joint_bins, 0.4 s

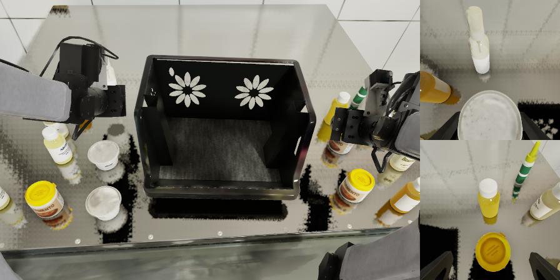R joints -34 80 35 2 -14 -14, 329 -396 92, 73 -19 -65, -25 -97 0, 87. L joints -11 104 55 9 -5 -5, 470 154 73, 76 -6 -64, -8 -100 0, 64. Camera -74 3 556, 63 -12 -76, -12 -99 5

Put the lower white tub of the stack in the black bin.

128 128 128 128 128 128 238 119 103 175 55 121 121 64
